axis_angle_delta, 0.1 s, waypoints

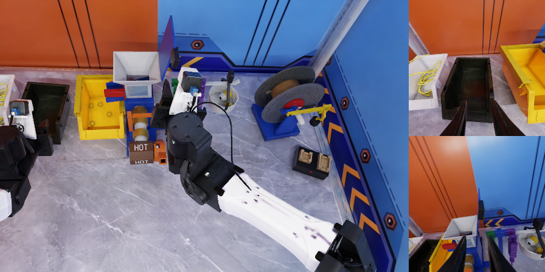R 426 -42 336, 100 6 -3, 5 -98 -19, 31. L 462 295 131, 93 0 -38, -2 -100 -3, 36. Camera 6 2 847, 50 -16 -85, -9 -99 14

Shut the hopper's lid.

right position: 0.8 -0.2 0.5; rotation: 0.08 -0.54 -0.84 1.1; gripper: 3.1
left position: -0.2 0.9 0.0; rotation: -0.13 0.86 0.50 2.9; gripper: 3.6
